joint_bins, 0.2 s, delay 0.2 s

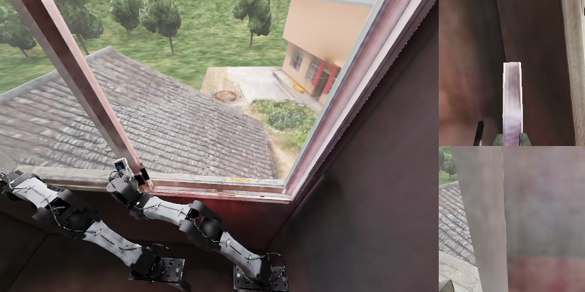R joints 72 137 117 13 46 5, 321 373 245, 90 42 -9, 43 -90 1, 92. L joints 70 131 125 -63 5 -14, 198 704 126, 20 31 -93, 97 -15 16, 14. Camera -99 -54 841, 70 5 -71, 7 -100 0

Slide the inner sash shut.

128 139 148 119 122 128 255 128 128 128 128 128 128 0
